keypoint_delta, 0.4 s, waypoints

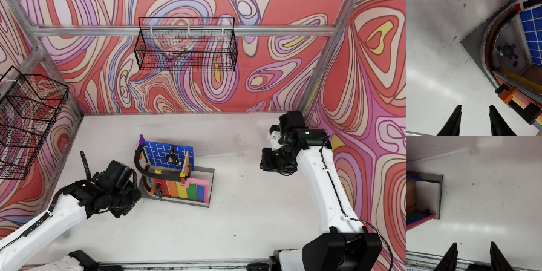R 213 652 403, -18 94 29, 98 19 -1, 36. L -235 752 333, 19 92 35, 65 -38 65, 31. Camera 872, 0 77 64, 100 0 0

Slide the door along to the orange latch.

R500500500496499500504501500 L513507483486496513472485543
